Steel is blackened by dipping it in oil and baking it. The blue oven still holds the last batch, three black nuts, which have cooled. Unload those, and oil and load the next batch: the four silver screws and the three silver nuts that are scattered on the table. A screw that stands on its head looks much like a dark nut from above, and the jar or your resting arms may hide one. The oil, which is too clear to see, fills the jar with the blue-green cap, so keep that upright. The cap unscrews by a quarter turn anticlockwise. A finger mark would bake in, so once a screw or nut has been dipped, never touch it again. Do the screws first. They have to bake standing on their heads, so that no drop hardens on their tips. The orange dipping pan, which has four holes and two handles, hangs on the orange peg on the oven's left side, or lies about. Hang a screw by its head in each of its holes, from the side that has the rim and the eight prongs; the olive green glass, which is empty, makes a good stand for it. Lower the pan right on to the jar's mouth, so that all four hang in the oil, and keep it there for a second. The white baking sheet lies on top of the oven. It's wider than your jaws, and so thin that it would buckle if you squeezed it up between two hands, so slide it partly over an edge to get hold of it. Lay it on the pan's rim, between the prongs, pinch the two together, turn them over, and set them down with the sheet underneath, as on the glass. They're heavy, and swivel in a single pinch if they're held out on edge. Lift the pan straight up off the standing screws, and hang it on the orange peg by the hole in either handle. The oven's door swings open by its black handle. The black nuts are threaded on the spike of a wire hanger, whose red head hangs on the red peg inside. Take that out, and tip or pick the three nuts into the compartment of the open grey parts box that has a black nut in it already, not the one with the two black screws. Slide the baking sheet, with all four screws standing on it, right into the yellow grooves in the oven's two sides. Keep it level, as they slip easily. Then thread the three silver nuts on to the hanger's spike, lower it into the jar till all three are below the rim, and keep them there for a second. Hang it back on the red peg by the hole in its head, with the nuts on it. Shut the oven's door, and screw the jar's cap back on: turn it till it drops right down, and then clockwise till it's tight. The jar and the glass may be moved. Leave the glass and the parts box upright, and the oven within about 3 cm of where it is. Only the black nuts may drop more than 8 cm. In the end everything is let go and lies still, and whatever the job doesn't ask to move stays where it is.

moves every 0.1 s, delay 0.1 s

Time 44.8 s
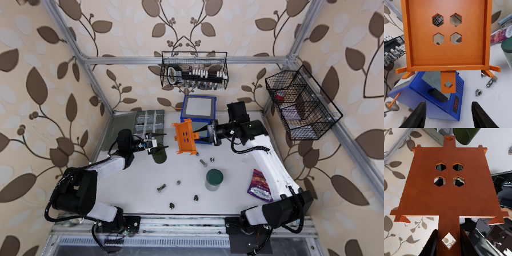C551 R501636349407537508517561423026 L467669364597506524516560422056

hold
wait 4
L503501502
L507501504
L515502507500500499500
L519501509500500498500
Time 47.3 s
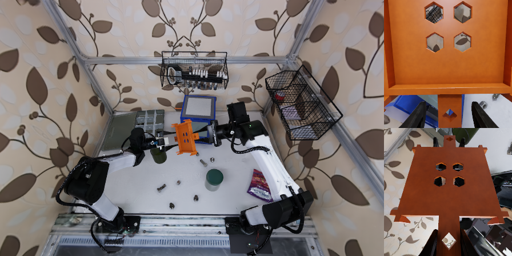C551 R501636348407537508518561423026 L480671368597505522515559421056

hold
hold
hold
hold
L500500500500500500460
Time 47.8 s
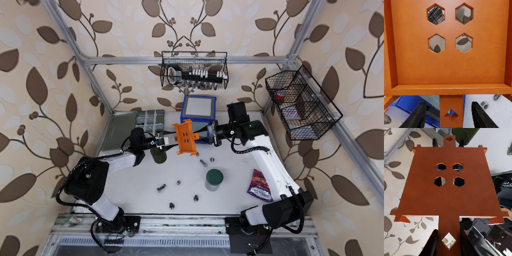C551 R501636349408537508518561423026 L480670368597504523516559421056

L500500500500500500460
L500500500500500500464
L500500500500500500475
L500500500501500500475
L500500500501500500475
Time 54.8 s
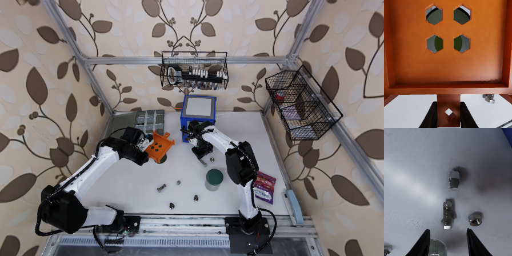C551 R512710362503600498577499563045 L438691351519594527585497448026

hold
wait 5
R499505499500500501495 L500502500
R499509499500500501495 L501505500
R500518499 L501509500
R501525497 L501513500
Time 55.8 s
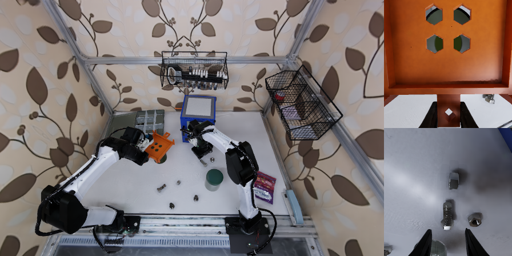C551 R512711362502600499577498563041 L438691351519594527585498448026

R501523497 L500514498
R499521499 L500515497
R498519501 L500514497
R499519500 L500514497
R500518498 L500513497
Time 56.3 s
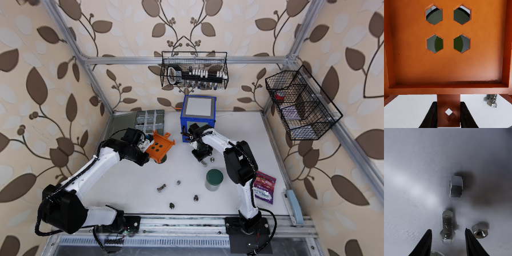C551 R512717362503600499577499563041 L438693352520594528585498448026

R500516498 L500512497
R500515498 L500512497
R500515499 L500513496
R500516498 L499513496
R500514498 L499511496
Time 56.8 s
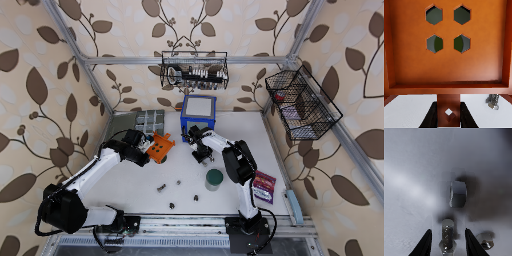C551 R512721362502600499577499563041 L438695352520594528585498448026

R501510497 L500510497
R501507497 L500509497
R501506497 L499509496
R501506497 L499509496
R501506497 L499509496
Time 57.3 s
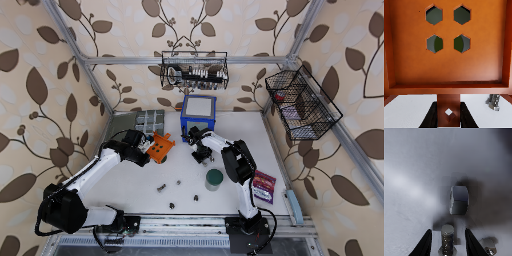C551 R512723362502600500577499563041 L439695352520594528585498448026

R501504497 L499508496
R500502498 L500505498
L500502499
hold
hold
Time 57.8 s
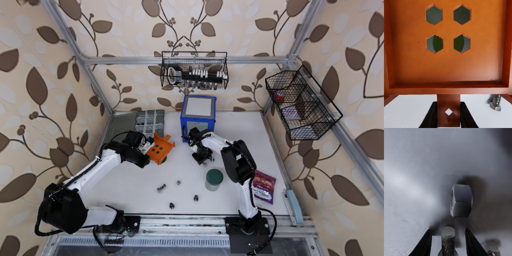C551 R512724361503600499577499563041 L438697351519594527585498448026

hold
R500500500500500500460
R500500500500500500460
R500500500500500500482
R500500500500500500487
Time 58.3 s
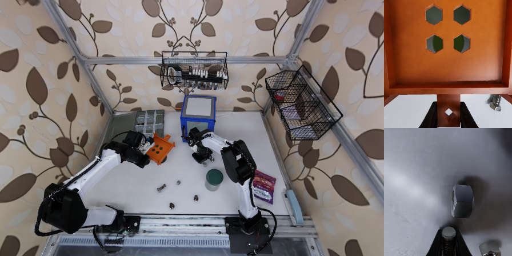C551 R512724361502600499577499563015 L438697351519594527585498448026

R500500500500500500487
R500500500500500500487
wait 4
R500495500 L500501499500500500520
R500491500 L500501499500500500520
R501482498500502501490 L500500499500500500518
R501474497499504502490 L499500498
R501468493498510505490 L498495496
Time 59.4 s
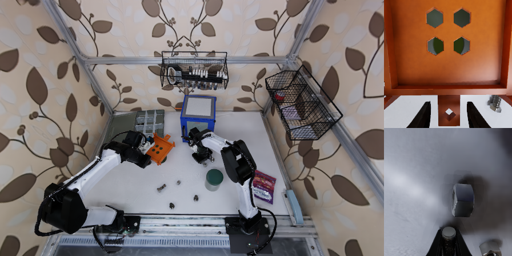C551 R512724360502600498577500563015 L438697352520594528585498448044

R500462492498515509490 L497490494
R500461489498521512490 L498481492500502501500
R501464486497525513490 L499471492501503500500
R503470483494527513490 L506464495505508499500
R501474482492527513490 L512464496507512499500
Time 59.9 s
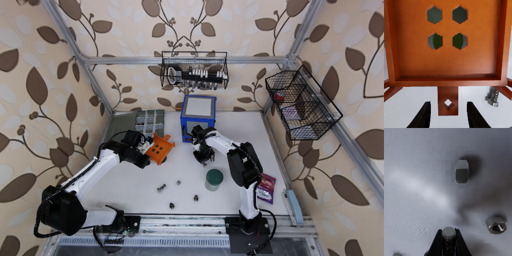C551 R512715355491599493588511546015 L438692351520594529585498447044

R497474485491527514490 L519468496509518500500
R495472489491527514490 L526470497511522500500
R492470494490527515490 L529469498513524499500
R490469496489527515490 L530466498515524498500
R489467498488527514490 L533463501516524497500
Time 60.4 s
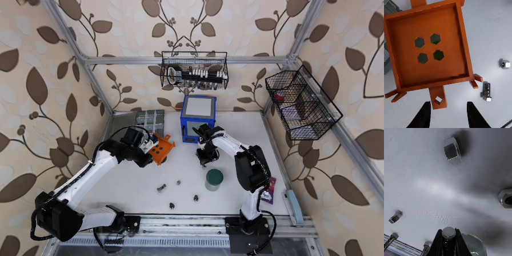C551 R511710352476596488595526519015 L445685349526591533572505431044

R487464500488526514490 L537460505518525496500
R487461503489525514490 L541459510518524496500
R487459505490524515490 L543460514517523496500
R490463503492519513490 L536467514514518496500
R490463503492517512490 L537471516513517496500
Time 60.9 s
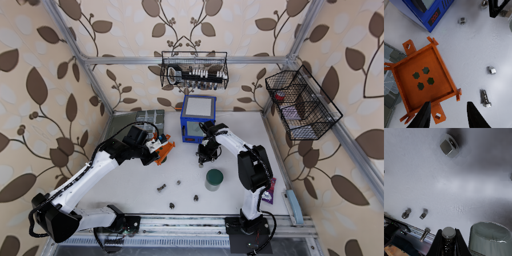C551 R508704352460590482592538487015 L457674350537584540551517416044

R490462503492517512490 L539472515513517496500
R491462504492516512490 L542469516513517496500
R492462504492517512490 L545467516514518495500
R492461504491517512490 L546466515515518495500
R492461504491516512490 L545468512514517495500
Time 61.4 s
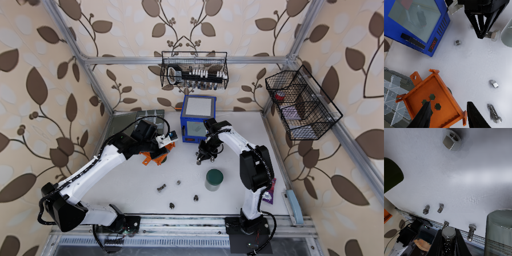C551 R506697354448583480583543463015 L472667355547578541534528410044

R492459504491516512490 L547467511514517494500
R492458503491516513490 L547466510515517494500
R493459503491515512490 L546466510515517494500
R492454505489517514490 L534472507511513495500
R490450508487518515490 L521478505508508495500
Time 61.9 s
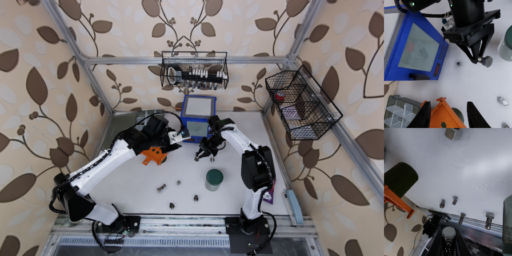C551 R504691355439576479572543445015 L485661358555572541519537409044

R486447513485519516490 L512483502506505496500
R484448516484517516490 L510485501505504496500
R485457514486514514490 L509485501504504496500
R486468513486511511490 L509486501504504496500
R488476512486509509490 L508487501503503496500
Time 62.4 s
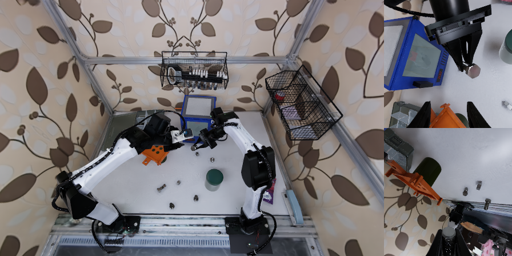C551 R500677361425564483553542426015 L488659359558570542516540410044

R488477513489508509490 L506490501502502497500
R490477511491506509490 L504494500
R492478508493505508490 L502498500
R492479508494504507490
R493481507495504507490 L500503500
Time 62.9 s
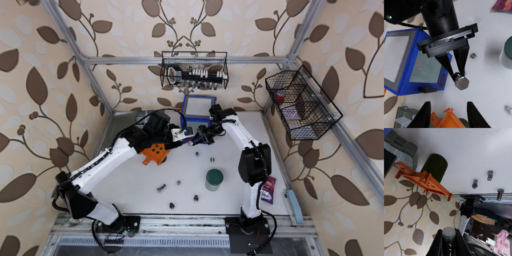C551 R497674366421559482546536419015 L490656359561567542515542411044

R493481507495504507490 L499502500
R493481507495504507490
R494481507496503507490
R495483505497502506490
R496485503498501506490
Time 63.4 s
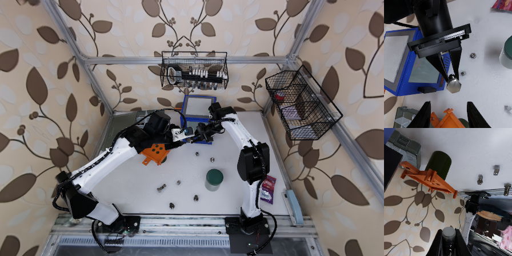C551 R496672367419557482542533416015 L490656359561567542515542410044

R497486502498501505490
R497486502499501505490
R498486502499501505490
R498488502500501504490
R499492501500501503490
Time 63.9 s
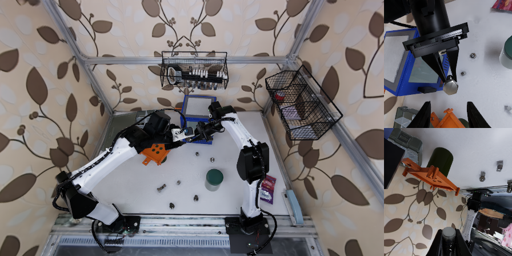C551 R495670368418554482541533415015 L490656359561567542515542410044

R500496501
R501498500
hold
hold
hold
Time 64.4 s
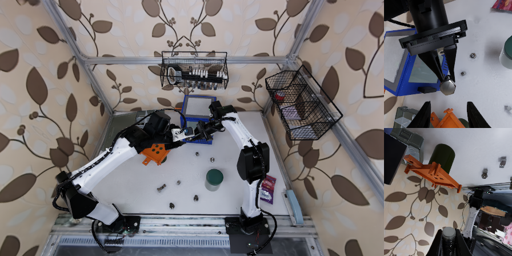C551 R495669368417552482539533414015 L490656359561567542515542410044

hold
hold
hold
hold
hold
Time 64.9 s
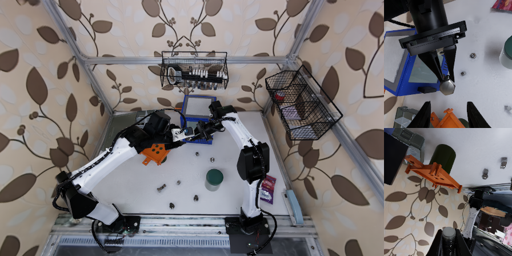C551 R495669368417552482539533414015 L490656359561567542515542410044

R500498499
R500497499
R500497499
R500497499 L502503502
L504505504
L508509507
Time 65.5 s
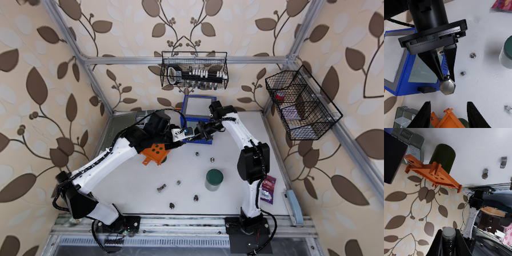C551 R495669368417552482539534414015 L490657359561568542515542410044

L510511509
L512511510
L510506508
L510503507
L510503507
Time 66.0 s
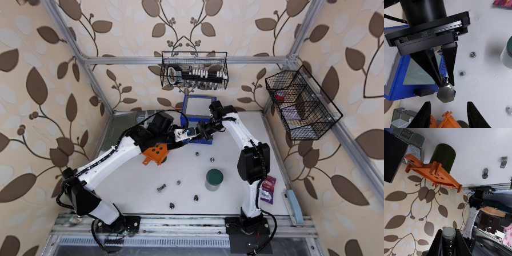C551 R495669368416552483539534414015 L491660361560569541515540410044

L510505508
L511507508
L510506508
L508504506
L506502505
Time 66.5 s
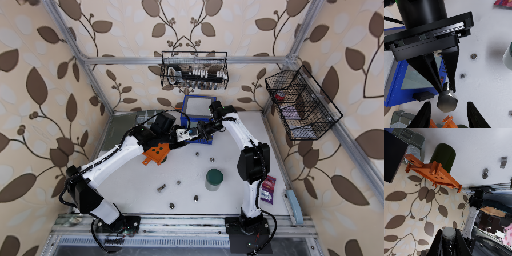C551 R495669368416552483539534414015 L494662362560569541514541410044

L505501504
L505502503
L505502503
L505502503
L503502503
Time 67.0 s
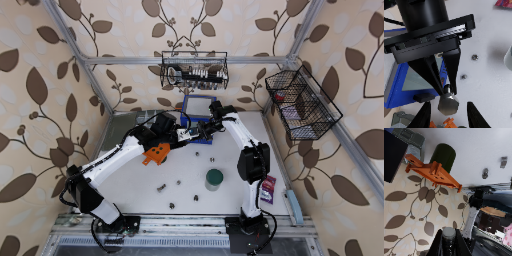C551 R495669368416552483539534414015 L494662363561568541514541410044

L502502502
L500502501
hold
hold
hold
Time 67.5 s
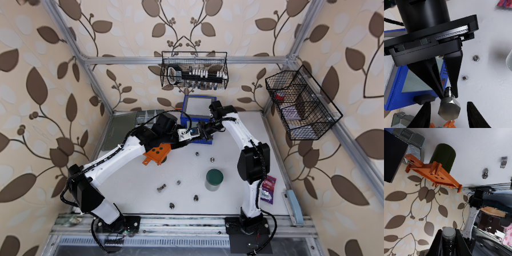C551 R495669368416552483539534414015 L495663363560568542515542410044

hold
L500499500500500500460
L500499500500500500460
L500499500501500500476
L500499500501500500476
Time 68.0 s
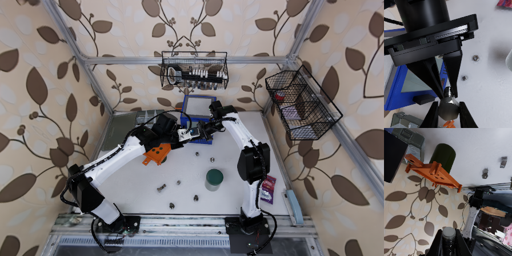C551 R495669368417552483539534414015 L495663363560568542515542410025

L500499500501500500476
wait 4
R500501501500500500526
R500500501500500500526
R500500501500500500521
L500496501
R500503499 L499496501
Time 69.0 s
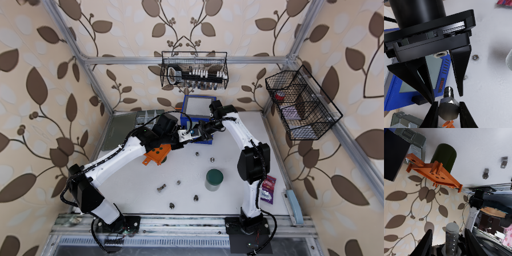C551 R495668368417552483539534415039 L495663363560568542515542410025

R500503499 L499496501
R500503500 L499496501
R501502500 L499496501
R502502500 L500496501
R508498501 L500496500
R513494502 L500496500
R519489500503498499500 L497495499500499499490
R521488497506496498500 L494494497499498499490
R516491487510492494500 L487496496496494499490
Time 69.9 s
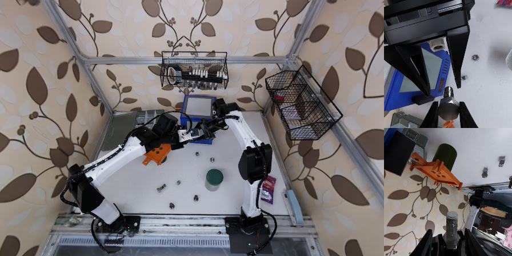C551 R499664369416553484538536415040 L495663363560568542515542410025

R511494479514489491500 L480498495494490499490
R508497473519487489500 L471505497490484500490
R506495469524486489500 L464514500487479501490
R504500465526485488500 L461522501484476503490
R503508468526486488500 L460527501483475503490
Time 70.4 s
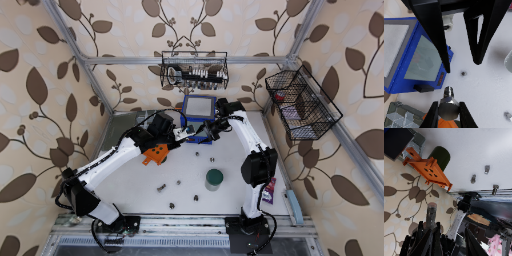C551 R502662358425564485553546429040 L488662363555570545529534411025

R504517474527486488500 L460527500482474503490
R504521479528486488500 L459526499482474502490
R503521482529486488500 L459524499483473502490
R502520483530486489500 L458524498483473502490
R502519484530487489500 L458524497483473503490
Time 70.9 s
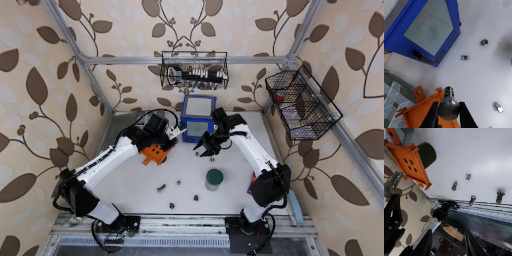C551 R503668345435576490569552450040 L477668365543578546552520417025

R503519486530487489500 L458525496482474503490
R502518487531487489500 L458525495482474503490
R502518488531488489500 L459527495481474503490
R501517489531488489500 L459528495481474504490
R501516490531488490500 L460529495481474504490
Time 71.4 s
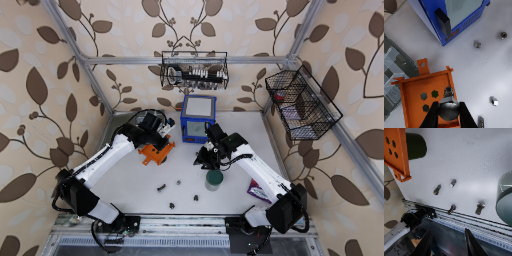C551 R504677330448585503584552483040 L463673366529586542576506435025

R501516491531489490500 L460530495480474505490
R501516491530489490500 L461530495480474505490
R501514492530490490500 L471523495484481504490
R500513493531490491500 L481515494489488504490
R500513493531491491500 L489509494493493503490
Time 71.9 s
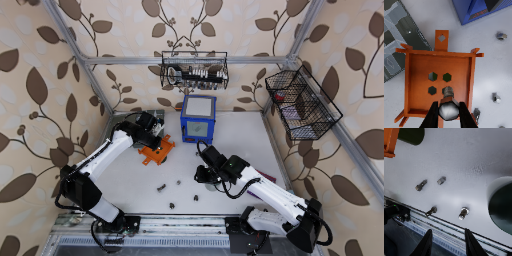C551 R505684319456588518590542512040 L453680367519592534589498455025

R500512493531491492500 L492507494494496503490
R499513494531492492500 L492507495495496504490
R499516494531492492500 L492507495495497504490
R498520495530494493500 L493506496495497503490
R498520498527496495500 L495505497496498503490
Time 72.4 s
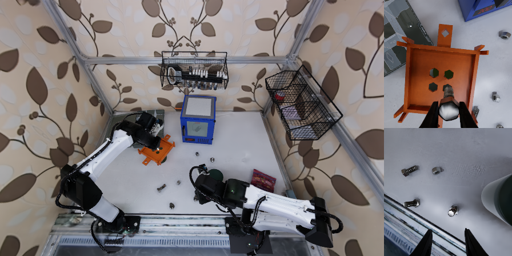C551 R506694308462586535588522541040 L452681366517593532591498458025

R497516502524498498500 L496503498
R496510505521501501500 L498502499
R495506506518502503500
R495504506515502503500
R495503506513503503500
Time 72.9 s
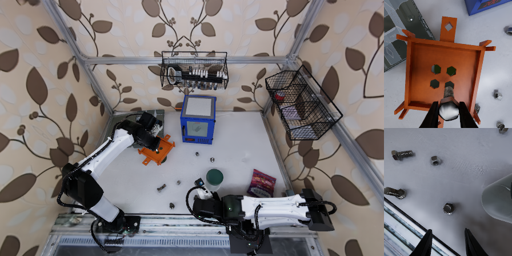C551 R507704303464580549584504554040 L451682365514595529592499460025

R495503506511503503500
R496503505510502503500
R497503505510502502500
R497503504510502502500
R497503504509502502500
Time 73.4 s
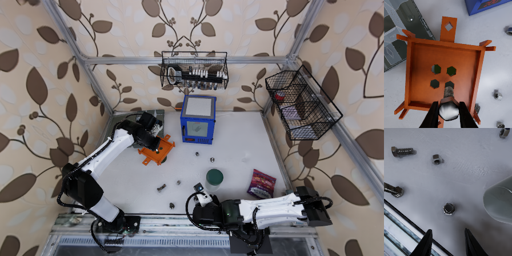C551 R506707302464577553583500556040 L451682365514595529592499460025

R498501506508503503500
R498498507507504503500
R497497507506504503500
R497497507506503503500
R497496507506503503500
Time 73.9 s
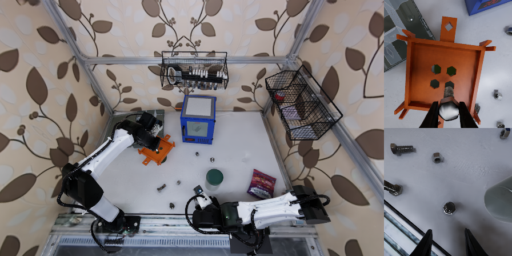C551 R506708301464576555582498557040 L451682365514595529592499460025

R497496507506503503500
R499497506505503502500
R500499505503502502500
R500499503
hold
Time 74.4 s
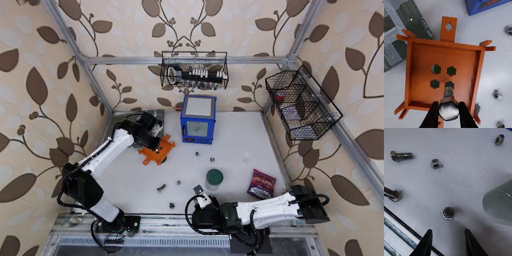C551 R506708303464572559584497555040 L451682365514595529592499460025

hold
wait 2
R499501501
R499504502 L500502500
R497508504 L500505500
R496511506 L500507500499500500490
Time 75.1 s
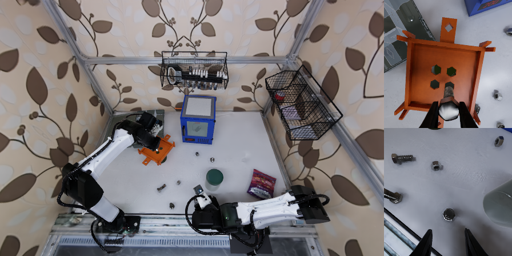C551 R505708303463571560584499554040 L451682366514594530592499460025

R494513507 L500511499498500501490
R492514506 L500514498497500501490
R491514505499497499500 L500515497497500501490
R490514505498497499500 L499515497497500501490
R489514504498496499500 L500513498
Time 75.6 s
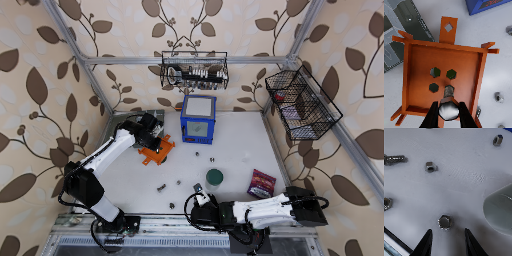C551 R504712307465571562585496552040 L451685366514595529592499460025

R489513503497496500500 L500512498
R490512502497496500500 L500512498
R491510501497496500500 L499513497
R492507500497496500500 L499511497
R493507499497496500500 L499513496
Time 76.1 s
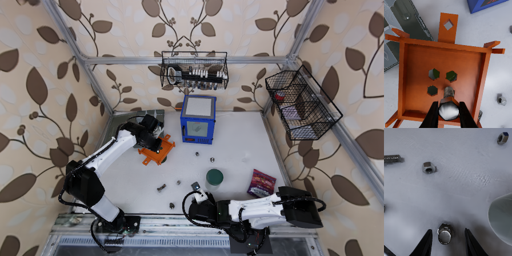C551 R502715310465571562585497552040 L452687367514595529592499460025

R494506498498496500500 L498516495
R496508498498497499500 L497519493497500502490
R496507497497497499500 L497520492496500502490
R497506497497497499500 L496520491495500502490
R497505497497497499500 L496520490494500503490
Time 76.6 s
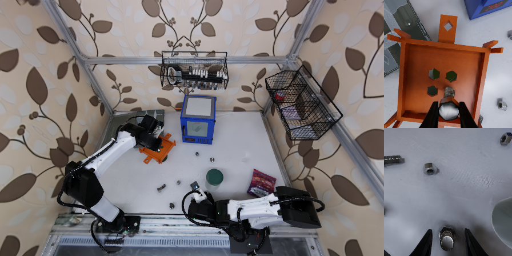C551 R501716310464570561585497553040 L452687368516593533591499460025

R498505497497497499500 L496520489493500503490
R498505497497497498500 L495520488492500503490
R498505497497497498500 L495520488492500503490
R498504497498498499500 L495520488492500503490
R498502498 L495520488492500503490
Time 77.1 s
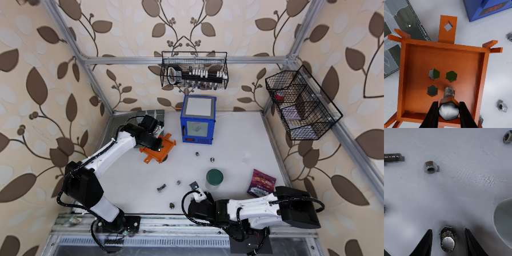C551 R501717310464572560584497554040 L453687369516593534592499460025

R498501499 L495520488492500503490
L495520488492500503490
L495520488492500503490
L495520488492500503490
L495520488492500503490
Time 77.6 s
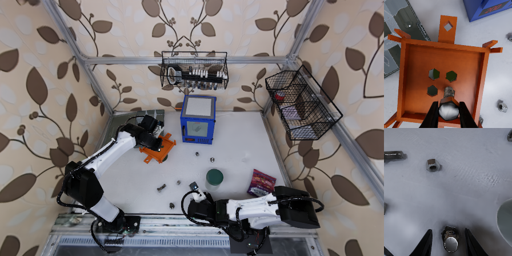C551 R501717310463572559584498555040 L453687369516593534592499460025

L495520488492500504490
L500500500500500500490
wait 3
R500500500500500500461 L500499500
R500500500500500500461 L500497500
R500500500500500500482 L500494500
R500500500500500500487 L500491500
R500500500500500500486 L500491500
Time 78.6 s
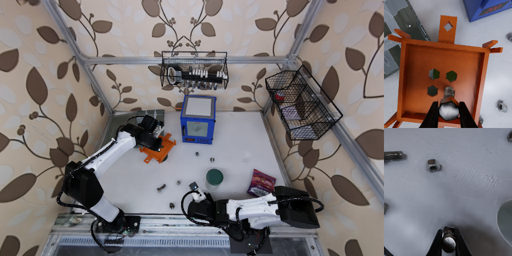C551 R501717310463572559584498555015 L453687369516593534592499460025

R500500500500500500486 L500489500
L500487499
L500487500
L501487501
L501488502
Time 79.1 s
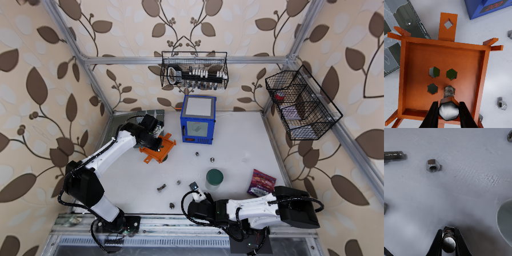C551 R501717310463572559584498555015 L452687368515594532592499460025

L501489502
L501489502
L501489502
L501490502
L501493501
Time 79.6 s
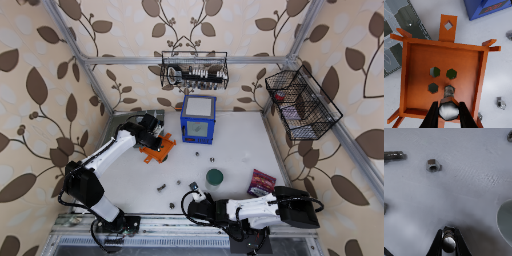C551 R501717310463572559584498555015 L452686369515593532592499460025

L500495500
L500497499
L500497500
L500497500
L501497500
L501498500
L501498500
L500498500
L500498500
L500498500
L500498500
hold
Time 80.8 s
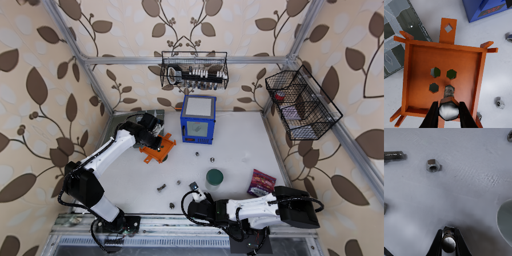C551 R501717310463572559584498555015 L452684369516593533592499460025

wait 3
R500496500 L501501500
R500491500 L501501500499500500490
R499479501500501502490 L500502500
R499467503499502504490 L500502500498500501490
R495454506499503510490 L500504499497500501490
R493448509498505514490 L500505499496500501490
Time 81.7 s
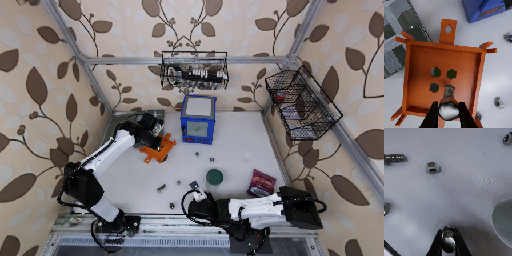C551 R501713310463572559584499554015 L452684369516593534592499460025

R496457508498505512490 L500508498495500502490
R495458509497506514490 L500510498494500502490
R494457510496507517490 L500512498494500502490
R494460510497506516490 L500513498494500502490
R491457511497507520490 L500514498493500502490
